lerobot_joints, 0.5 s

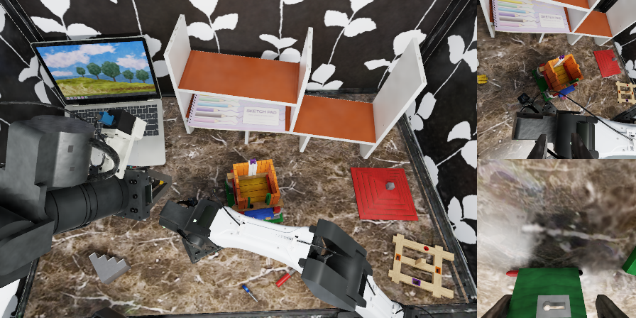R joints 65 131 106 -62 4 39, 207 103 34, 9 2 -100, 43 -90 2, 75. L joints -26 71 104 -80 12 -19, 226 159 389, 51 -49 -71, -32 -87 37, 23. Camera 22 40 818, 49 -2 -87, -3 -100 1
{"right_j1.pos": 64.6, "right_j2.pos": 131.0, "right_j3.pos": 106.4, "right_j4.pos": -61.8, "right_j5.pos": 4.0, "right_j6.pos": 38.8, "right_grip.pos": 78, "left_j1.pos": -26.2, "left_j2.pos": 70.7, "left_j3.pos": 104.1, "left_j4.pos": -80.3, "left_j5.pos": 12.1, "left_j6.pos": -18.5, "left_grip.pos": 24}

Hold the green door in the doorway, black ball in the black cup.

{"right_j1.pos": 64.4, "right_j2.pos": 132.2, "right_j3.pos": 104.8, "right_j4.pos": -58.0, "right_j5.pos": 3.5, "right_j6.pos": 38.1, "right_grip.pos": 77, "left_j1.pos": -26.2, "left_j2.pos": 70.7, "left_j3.pos": 104.1, "left_j4.pos": -80.3, "left_j5.pos": 12.1, "left_j6.pos": -18.5, "left_grip.pos": 24}
